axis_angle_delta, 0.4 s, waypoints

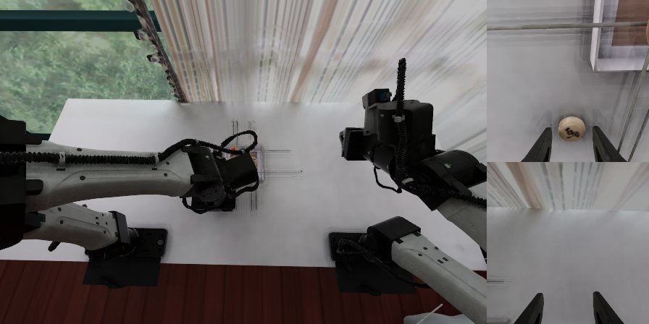R 251 -256 137, 71 3 -70, 4 -100 -1, 48. L 103 81 21, 2 0 -100, 3 -100 0, 40. Camera -38 2 614, 41 2 -91, 2 -100 -1

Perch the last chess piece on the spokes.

right position: 0.0 0.0 0.0; gripper: 4.8
left position: -0.2 0.0 -0.3; rotation: -0.11 0.95 -0.29 1.1; gripper: 4.0
